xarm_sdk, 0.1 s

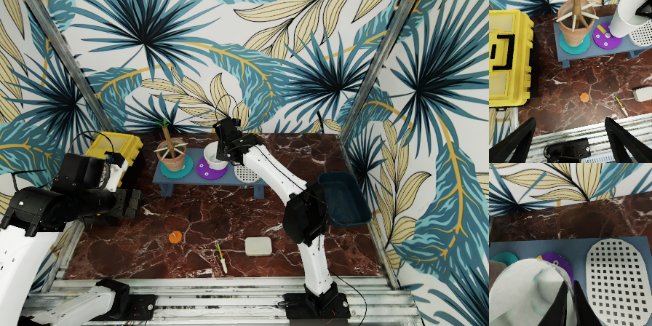R 473 -20 204, 62 15 -77, -1 -98 -20, 10. L 220 255 304, 55 -11 -83, -18 -98 1, 91. Camera -115 -56 882, 62 -2 -78, -1 -100 2
right.set_servo_cartesian([473.4, -19.9, 204.3, -165.6, -37.4, -9.6])
right.set_gripper_position(92)
left.set_servo_cartesian([220.0, 254.6, 304.2, 179.7, -34.4, -10.2])
left.set_gripper_position(850)

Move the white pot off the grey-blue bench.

right.set_servo_cartesian([473.5, -19.0, 212.4, -165.7, -37.1, -9.1])
right.set_gripper_position(0)
left.set_servo_cartesian([219.7, 254.8, 304.0, 179.6, -34.3, -10.1])
